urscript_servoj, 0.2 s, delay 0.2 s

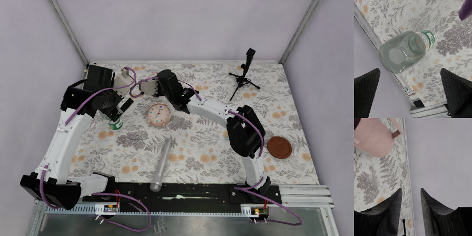R joints 47 117 95 -4 19 -65, 458 67 198, 81 41 -42, 48 -6 87, 25. L joints -15 70 83 -66 -8 31, 273 273 268, 61 -2 -79, -55 -72 -41, 85. Camera -183 -4 945, 51 3 -86, 2 -100 -2
servoj([0.8243, 2.0494, 1.6563, -0.0775, 0.3245, -1.1352]) # right
rq_move(179) # right
servoj([-0.2641, 1.2134, 1.4492, -1.1601, -0.1354, 0.5456]) # left
rq_move(0) # left

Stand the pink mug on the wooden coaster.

servoj([0.8536, 2.1942, 1.6598, 0.1399, 0.3493, -1.4843]) # right
rq_move(180) # right
servoj([-0.1825, 1.0904, 1.3173, -0.9399, 0.0486, 0.2253]) # left
